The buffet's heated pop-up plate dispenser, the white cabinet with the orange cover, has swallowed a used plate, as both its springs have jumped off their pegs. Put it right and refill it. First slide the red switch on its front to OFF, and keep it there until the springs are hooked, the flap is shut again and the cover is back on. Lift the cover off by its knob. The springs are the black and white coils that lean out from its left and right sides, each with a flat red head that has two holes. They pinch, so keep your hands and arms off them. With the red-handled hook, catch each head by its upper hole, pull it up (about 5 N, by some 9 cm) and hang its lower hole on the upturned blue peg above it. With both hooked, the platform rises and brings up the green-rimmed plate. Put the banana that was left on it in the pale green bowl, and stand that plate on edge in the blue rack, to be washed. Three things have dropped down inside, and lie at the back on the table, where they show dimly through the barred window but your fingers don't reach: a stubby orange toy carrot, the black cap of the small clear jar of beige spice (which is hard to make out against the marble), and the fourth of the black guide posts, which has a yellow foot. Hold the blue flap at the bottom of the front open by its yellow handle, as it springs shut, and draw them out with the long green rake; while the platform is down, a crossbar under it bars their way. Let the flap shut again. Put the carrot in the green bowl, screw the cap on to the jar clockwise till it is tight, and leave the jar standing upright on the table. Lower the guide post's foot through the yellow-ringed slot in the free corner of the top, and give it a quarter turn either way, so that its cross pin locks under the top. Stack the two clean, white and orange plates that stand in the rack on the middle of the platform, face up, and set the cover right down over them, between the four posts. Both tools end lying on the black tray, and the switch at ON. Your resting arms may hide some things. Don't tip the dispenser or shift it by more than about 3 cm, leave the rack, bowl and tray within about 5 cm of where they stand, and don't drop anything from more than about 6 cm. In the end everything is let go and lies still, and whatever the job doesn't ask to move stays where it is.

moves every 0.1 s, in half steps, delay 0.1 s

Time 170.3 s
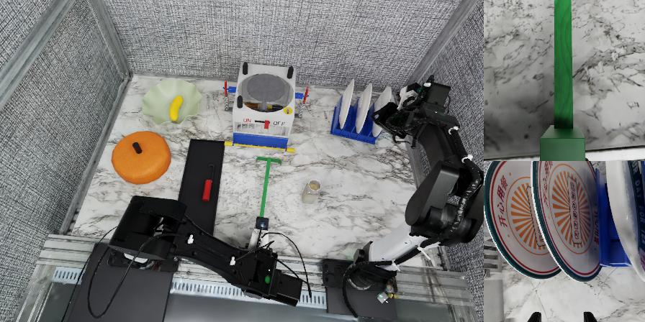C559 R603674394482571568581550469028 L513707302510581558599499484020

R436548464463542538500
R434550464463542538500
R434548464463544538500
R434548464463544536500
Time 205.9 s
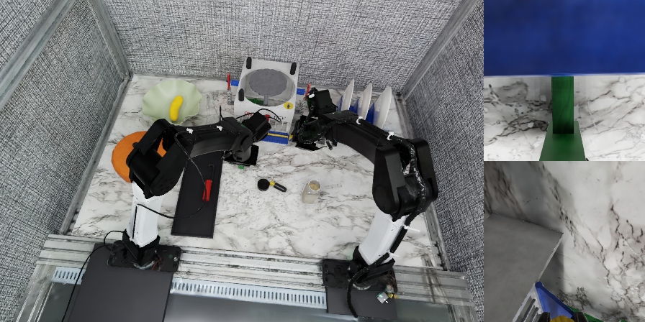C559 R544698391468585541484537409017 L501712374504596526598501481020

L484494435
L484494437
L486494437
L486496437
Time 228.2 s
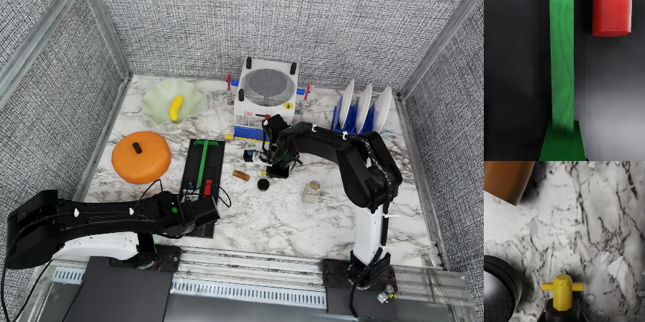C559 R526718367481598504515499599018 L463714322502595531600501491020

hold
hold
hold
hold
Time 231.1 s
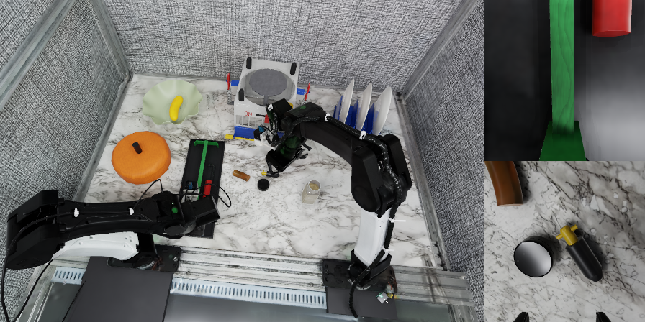C559 R528700362480598493572520567043 L463714322502595531600501491020

R501456494488562503500
R501456494486562503500
R501458494486562503500
R504460496486560503500
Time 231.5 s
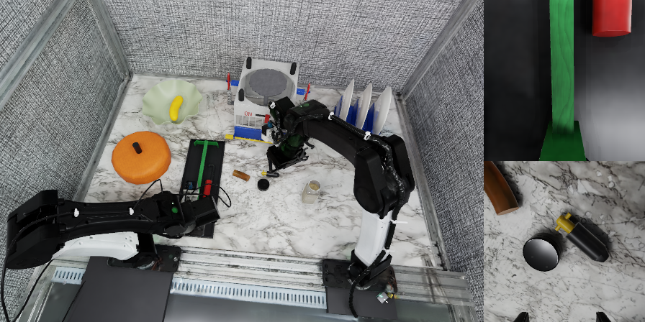C559 R529698360478597491587524543043 L463714322502595531600501491020

R504458496486560503500
R504458496488560503500
R504456496488560503500
R506458497488560503500
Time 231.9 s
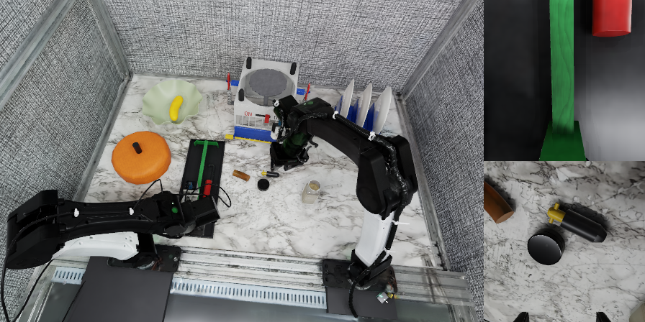C559 R530695359475596489595526515043 L463714322502595531600501491020

R508460497486560501500
R510466501486560501500
R512470503484560501500
R511474507486560501500
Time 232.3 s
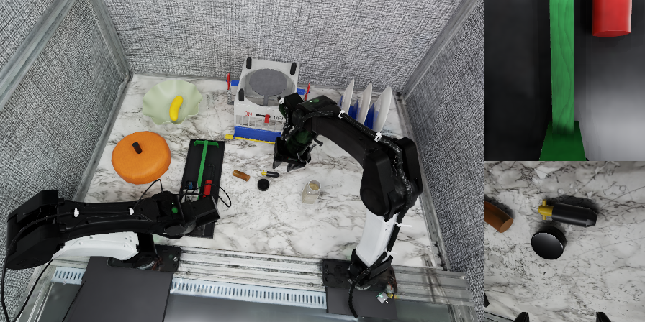C559 R531693359472595488595526486043 L463714322502595531600501491020

R511478509486560501500
R509482511486560501500
R509486513486560501500
R509490515486558501500
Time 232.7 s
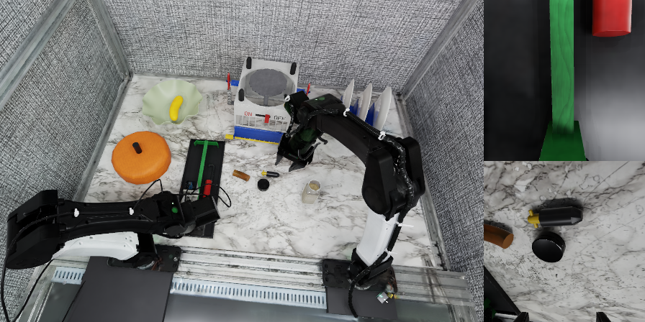C559 R533692360469594487588524458043 L463714322502595531600501491020

R507492515486558501500
R507496513486558499500
R507500513486558499500
R507502513484560499500
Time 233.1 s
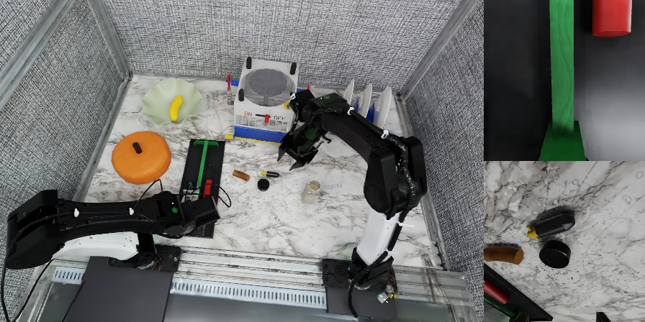C559 R535693362465593489573519435043 L463714322502595531600501491020

R508500517484560499500
R508500519486560499500
R508502517484560499500
R507504515484560499500
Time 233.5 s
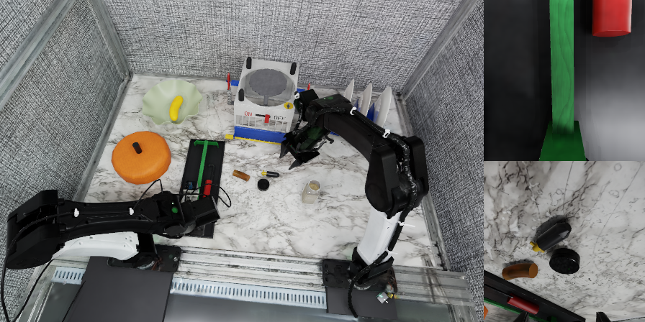C559 R536694364462592491552513416043 L463714322502595531600501491020

R509502515484560499500
R511500515484558499500
R513498515484558499500
R503508512488546499500
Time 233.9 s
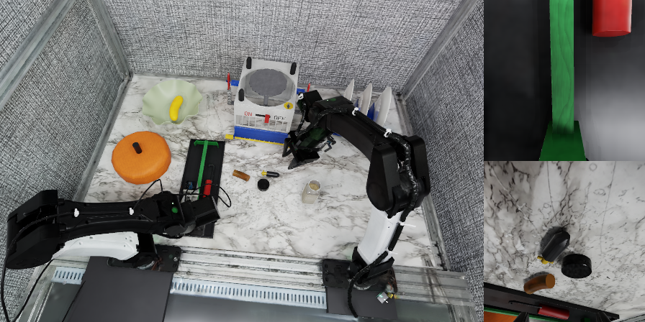C559 R537695366460591493528505404043 L463714322502595531600501491020

R495520507492532499500
R488524505496520498500
R486524505500514500500
R488522505500510500500
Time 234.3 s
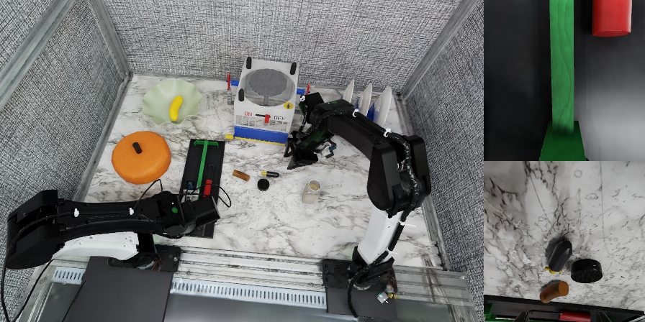C559 R537698367459591495515501401043 L463714322502595531600501491020

R486524501500508498500
R486522501500506498500
R486524501500506498500
R488526501498506496500
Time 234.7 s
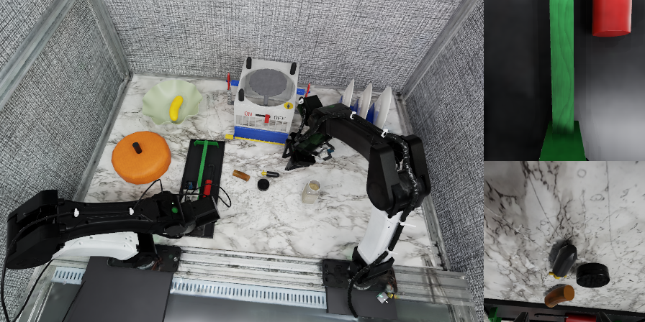C559 R536700367458591497512502401043 L463714322502595531600501491020

R490522501498504496500
R492520499
R496516496
R498514496
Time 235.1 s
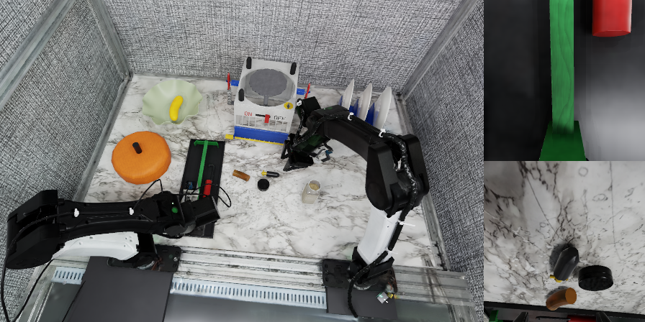C559 R535702367458591497511502401043 L463714322502595531600501491020

R498514496498502496500
R498514496
R498512496
R500510498
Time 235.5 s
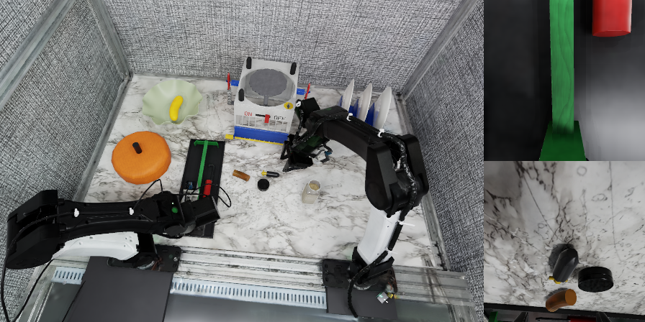C559 R535703367458591496511501401043 L463714322502595531600501491020

R502504500
hold
hold
hold
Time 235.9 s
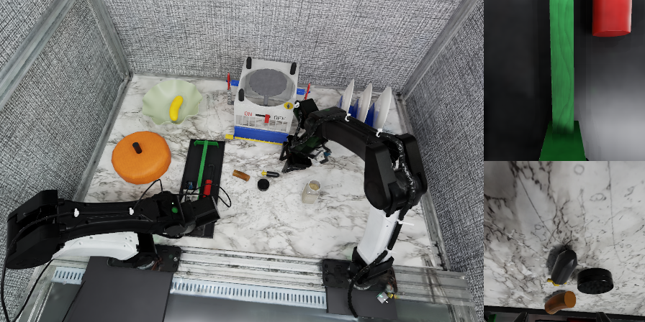C559 R534703367459591496510501401043 L463714322502595531600501491020

hold
hold
R492518499500500500505
R484534495500500500505
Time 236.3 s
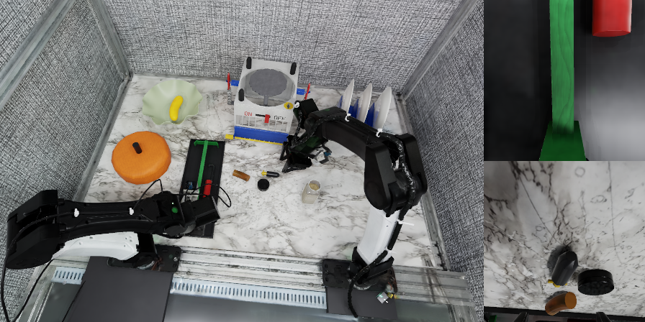C559 R535703367459591496510501401046 L463714322502595531600501491020

R478548496
R476548498
R482530506
R485522509
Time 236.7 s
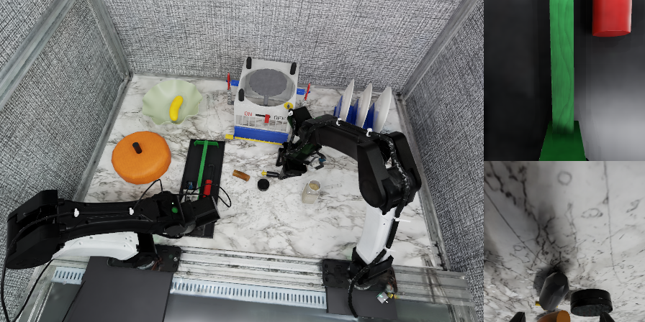C559 R532711364460591494511498401048 L463714322502595531600501491020

R485518511
R489518507
R488518503
R490516503
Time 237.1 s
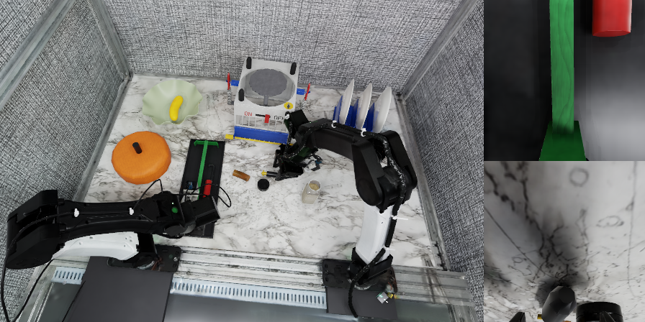C559 R530714365459591496511500401048 L463714322502595531600501491020

R490514503
R492516505
R492516505
R492516503
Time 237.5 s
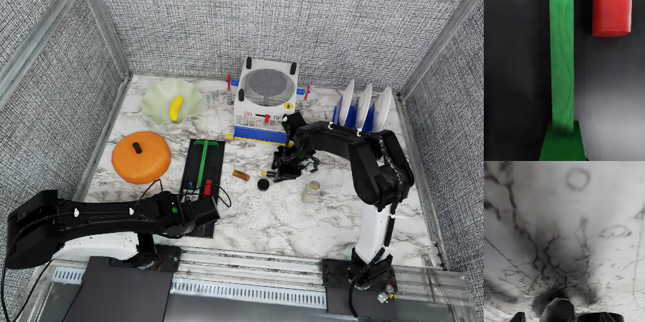C559 R529717365459591496510500401048 L463714322502595531600501491020

R494510501
R496506500
R496502502
hold
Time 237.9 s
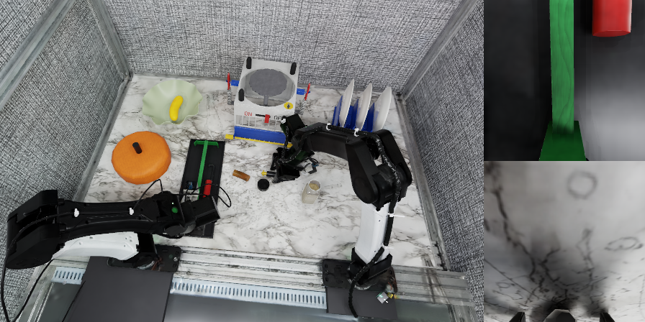C559 R528718365459591496510500401048 L463714322502595531600501491020

hold
hold
R500500500500500500460 L498500500500500500523
R500500502500500500460 L500500502500500500523
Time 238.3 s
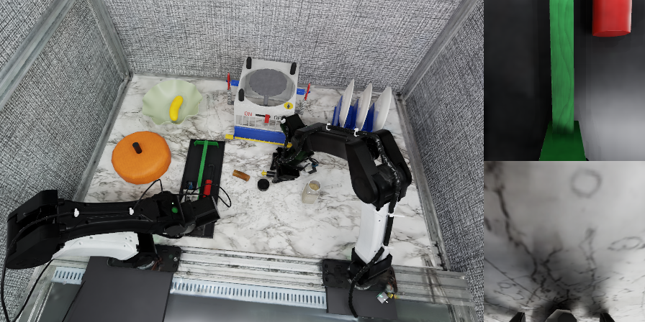C559 R528718365459591496510500401028 L463714322502595531600501491022

R500500502500500500472 L500500500500500500519
R500500502500500500484
R500500502500500500484
R500500502500500500484
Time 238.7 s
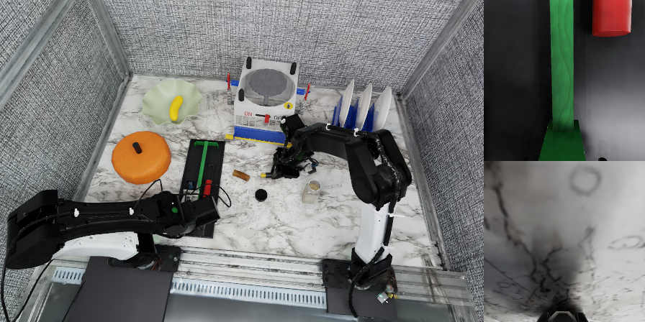C559 R528718365459591496510500401017 L463714322502595531600501491041

hold
hold
L501472512
L502444524
L504440526
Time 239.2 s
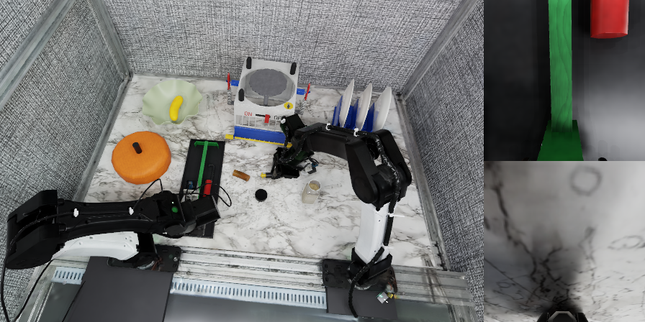C559 R528718365459591496510500401017 L464710324503595532600499492041

R500462502 L501430528500506500500
R502422500 L493428529498510504500
R503398506510490499490 L500426546504520500500
R505386510522480498490 L511430559511532491500
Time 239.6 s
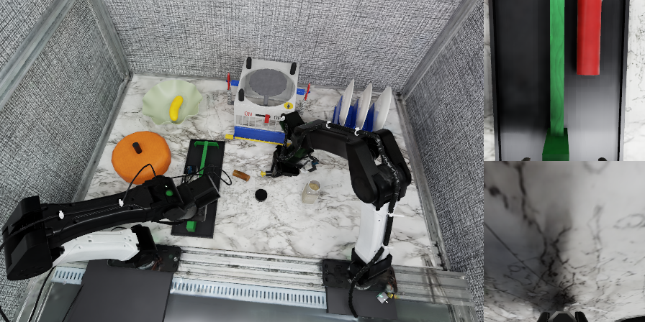C559 R528713366460591495511500401017 L466697331506594535600497493041

R509396513532472495490 L516446563517544488500
R511412515538464495490 L528450566521552484500
R509438509530472495490 L532462547517544484500
R507444511532468495490 L543454554520546482500
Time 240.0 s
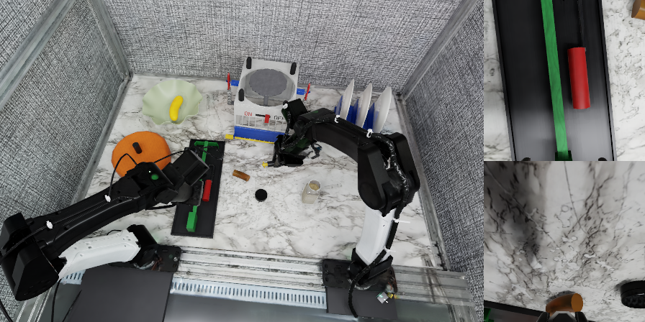C559 R529704369463593502523511403017 L465691340515591539597493478041

R506438518538466497490 L548446562524548478500
R502438518534472499490 L541452554520538480500
R500430522540468498490 L546448560524540478500
R500426526544466498490 L550444564526546476500
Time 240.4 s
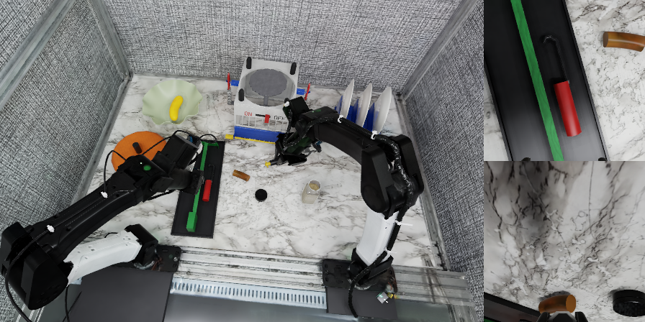C559 R531701370465594506535519408017 L469686347528587542592489462041

R498434522538472501490 L541452556522536478500
R498430526540468500490 L546442562526540476500
R499428528544466498490 L550436566528546473500
R498436524538472499490 L541444556524538476500
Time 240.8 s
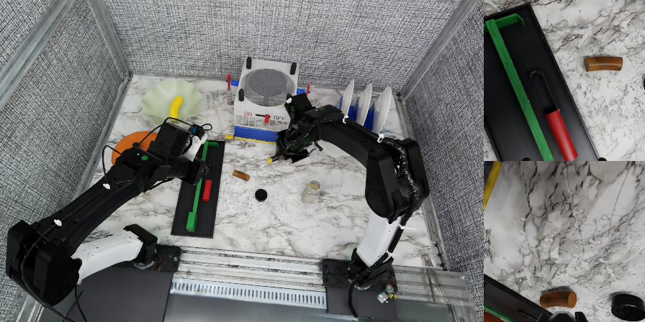C559 R531697372466593513548529417017 L471682355540581542585484449041

R499428528542470500490 L544438560528542475500
R499424530546466500490 L550434562532548473500
R498432526540472500490 L541440554528538475500
R501428528542470500490 L544436560530540473500
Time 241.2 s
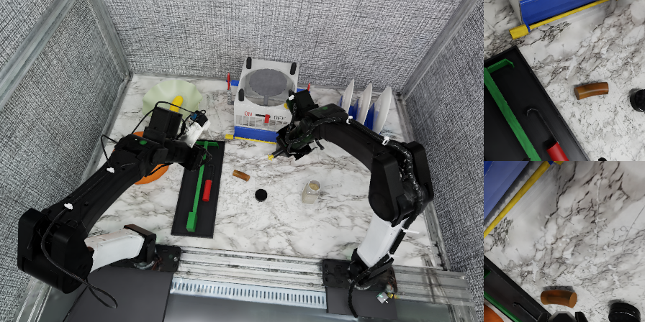C559 R531693375465591521559539429017 L474677365553574541575481436041

R503428528546466500490 L546430560532544473500
R503422532550460497490 L547422576535550469500
R505418534554458497490 L547418580537552466500
R507418535556458497490 L547418576539554466500
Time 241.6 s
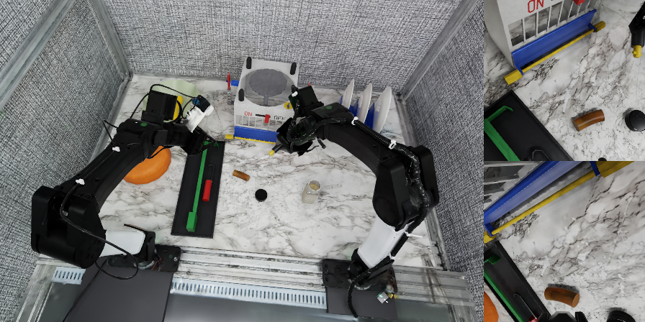C559 R531688378463588528571547447017 L479670375567564537561480423041

R509418535556458497490 L547416570539556466500
R507418533556458497490 L546416568539556466500
R505416532556456497490 L542418566539556466500
R503416532556456499490 L540422563537556464500
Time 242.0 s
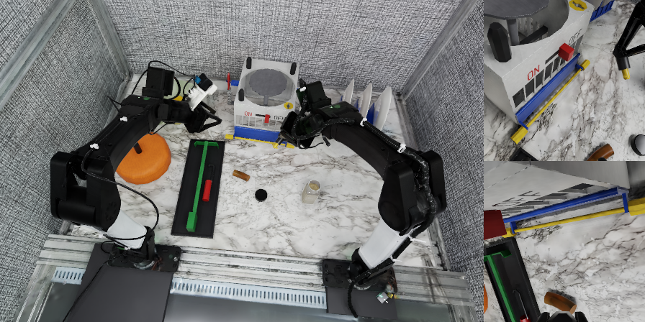C559 R533682383460583538580552471017 L484661389582550528540485410041

R501414530556454499490 L537424557535556465500
R501412528558454499490 L535428553531554467500
R498412526558452499490 L530432547529554467500
R496408526558452501490 L520452522520542474500
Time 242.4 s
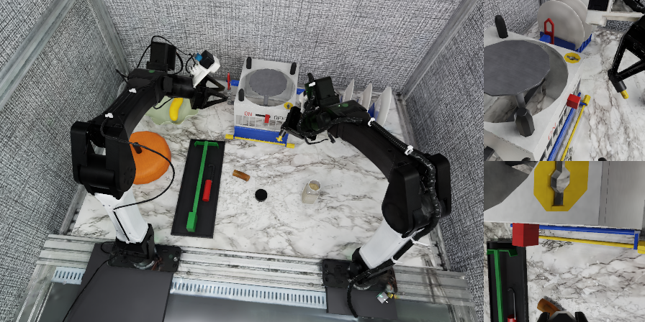C559 R534677387455577544585552497017 L490651402592535515517497402041

R496406526558452501490 L508474497510528481500
R496404526560452501490 L500490480503518486500
R494400527560452501490 L501488484501512488500
R493394529562452500490 L499490490501510490500
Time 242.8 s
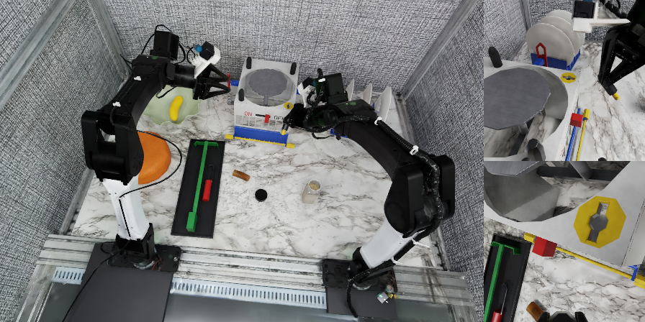C559 R536673391448571547585548522017 L491649403595530508509500400041

R493392531564450500490 L499490492501508490500
R493392533564450500490 L498492496501506492500
R493400531562450500490 L498494498501504494500
R493412531558450501490
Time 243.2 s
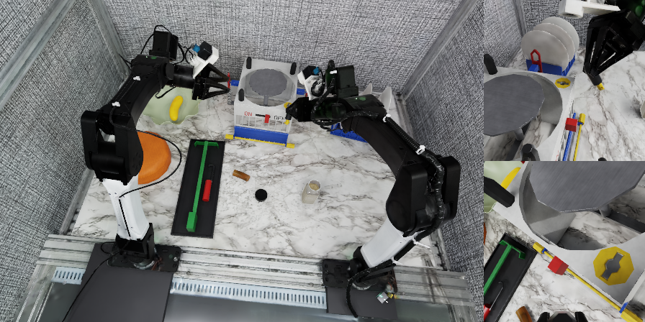C559 R536663396439561551579538549017 L490648402596527505506500400041

R493422529556450499490
R493426529556450499490 L502504504
R494426527556450497490 L500504504
R494426525558450497490 L500504504
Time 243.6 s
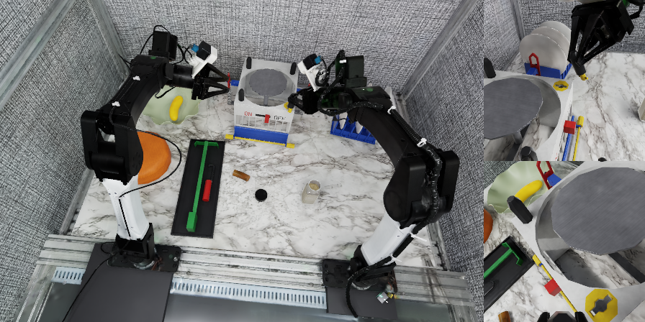C559 R537657402430553549567525570017 L491647402597526505505500400041

R496428522556450497490
R497446514548446500490
R497460508542444500490
R494484497530442503490
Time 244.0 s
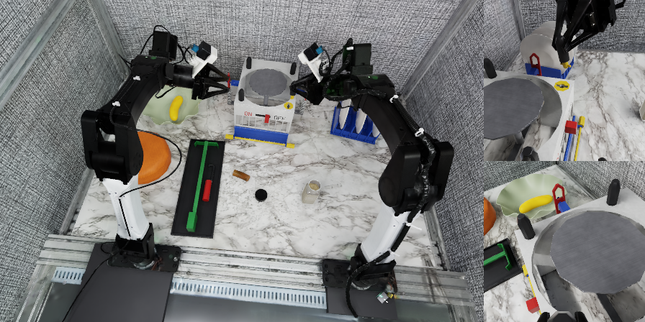C559 R538652408422546543551506586017 L491647402597526505505501400041

R492498483520446504490
R490502475513450507490
R491492471509464507490
R493486472509468509490
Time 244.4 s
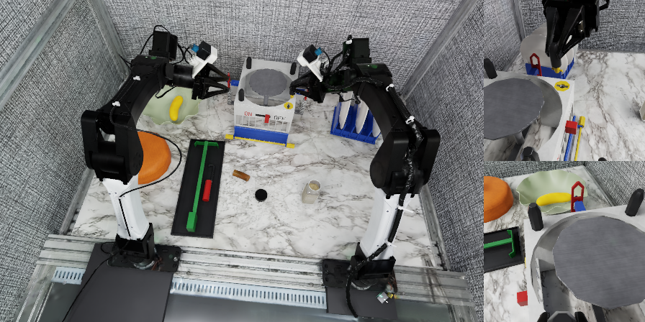C559 R537657409415545528532502595017 L491647402597526505505501400041

R496484474507472509490
R496484480509472511490
R498492480505472510490
R500496480503472510490
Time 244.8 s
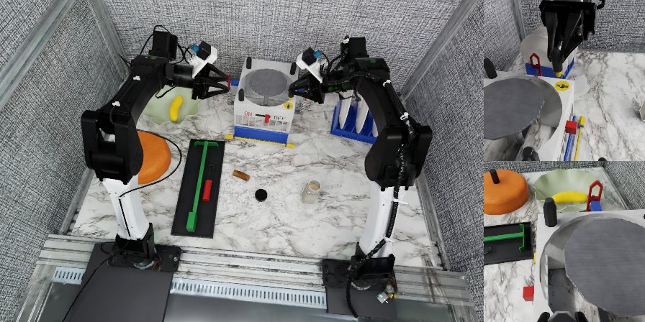C559 R537658408413545519522500598017 L491647402597526505505501400041

R500488480503476510490
R500484476501484512490
R500476474501490512490
R498470480503492512490
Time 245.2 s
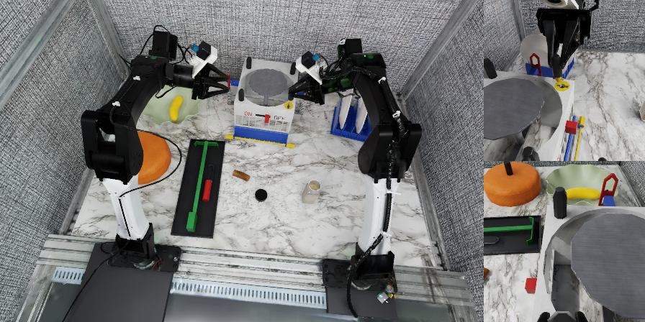C559 R537661408412545512514501599017 L491647402597526505505501400041

R499468484503494512490
R499466486503494512490
R499468490505496512490
R499472494505498508490
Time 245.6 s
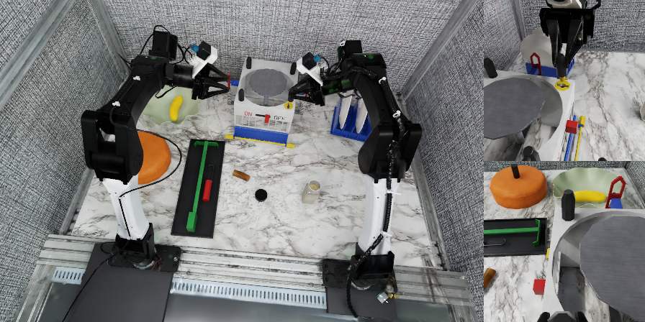C559 R537660406410542510512501599017 L491648402596526505505501400041

R500480496504498504490
R498484496
R498486498
R500492498
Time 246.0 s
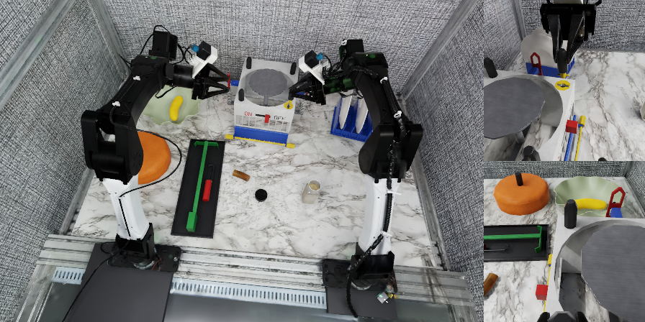C559 R537658406409540510511501599017 L491648402596526505505501400041

R500494498
R500494498
R500494498
R500494498
R500494498
R500494498
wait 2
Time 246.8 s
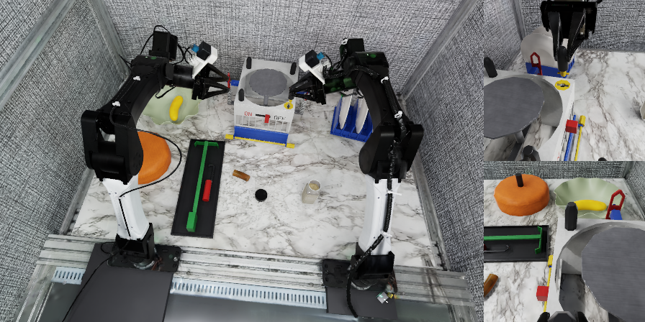C559 R537657406409540510511500599017 L491648402596526505505501400041

hold
R500504502
R500504502
R502512504498504500490
R505522506498506500490
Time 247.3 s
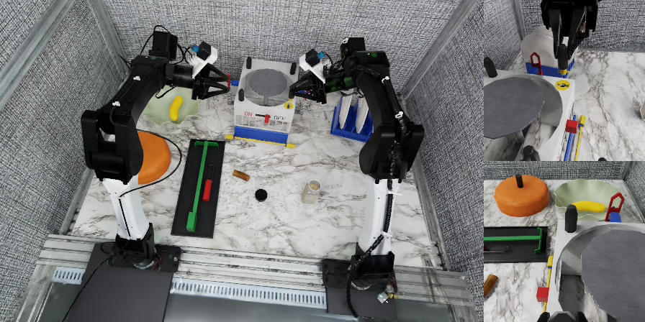C559 R537656406409540511511499599017 L491648402596526505505501400041

R507530507496510500490
R507530511498510500490
R507520513500510500490
R507512515502508500490
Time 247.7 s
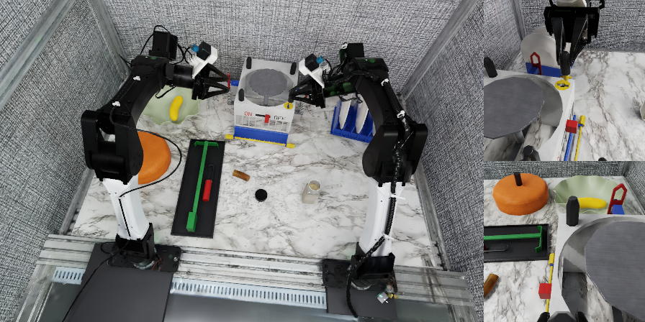C559 R537660405409540512514501599017 L491648402596526505505501400041

R507512513500506498490
R507514511
R507520507
R507524507
